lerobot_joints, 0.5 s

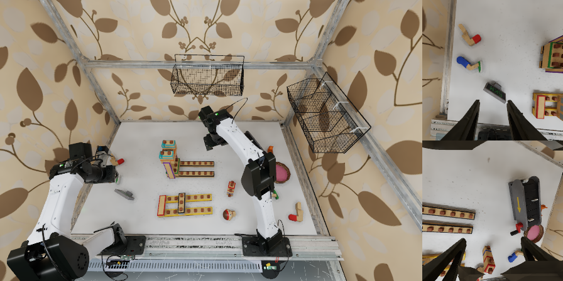R joints 32 121 123 -81 19 16, 409 -120 193, 31 -17 -93, 20 -95 24, 93. L joints 18 63 57 -60 6 12, 242 365 181, 41 3 -91, 9 -100 0, 47. Camera -112 -76 867, 63 1 -78, 1 -100 0
{"right_j1.pos": 31.5, "right_j2.pos": 121.4, "right_j3.pos": 123.4, "right_j4.pos": -81.0, "right_j5.pos": 18.5, "right_j6.pos": 15.8, "right_grip.pos": 99, "left_j1.pos": 17.6, "left_j2.pos": 63.3, "left_j3.pos": 56.6, "left_j4.pos": -59.5, "left_j5.pos": 5.9, "left_j6.pos": 11.9, "left_grip.pos": 50}

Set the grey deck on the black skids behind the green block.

{"right_j1.pos": 6.5, "right_j2.pos": 130.0, "right_j3.pos": 131.4, "right_j4.pos": -81.8, "right_j5.pos": -1.1, "right_j6.pos": -18.8, "right_grip.pos": 100, "left_j1.pos": 17.6, "left_j2.pos": 63.3, "left_j3.pos": 56.6, "left_j4.pos": -59.5, "left_j5.pos": 5.9, "left_j6.pos": 11.9, "left_grip.pos": 50}
